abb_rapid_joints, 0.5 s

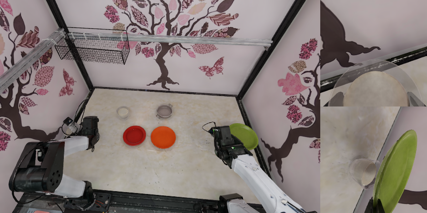R joints 12 62 38 -34 44 -42, 267 -367 143, 51 -61 -61, 41 -45 79, 5. L joints 5 86 31 10 -55 -39, 297 472 99, 33 86 -39, 93 -36 -1, 77. Camera -83 -21 805, 65 4 -76, 7 -100 1
T_ROB_R: MoveAbsJ [11.9,62.3,37.7,-33.6,43.9,-42.3], vmax, fine, tool0;
T_ROB_R: g_MoveTo 4.9;
T_ROB_L: MoveAbsJ [5.2,86.0,30.7,10.5,-55.3,-38.8], vmax, fine, tool0;
T_ROB_L: g_MoveTo 76.8;

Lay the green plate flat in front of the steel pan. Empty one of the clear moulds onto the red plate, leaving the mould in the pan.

T_ROB_R: MoveAbsJ [29.5,53.1,25.1,-12.9,23.5,-69.8], vmax, fine, tool0;
T_ROB_R: g_MoveTo 0.0;
T_ROB_L: MoveAbsJ [-8.3,86.9,49.5,-42.8,-51.4,-76.1], vmax, fine, tool0;
T_ROB_L: g_MoveTo 66.5;
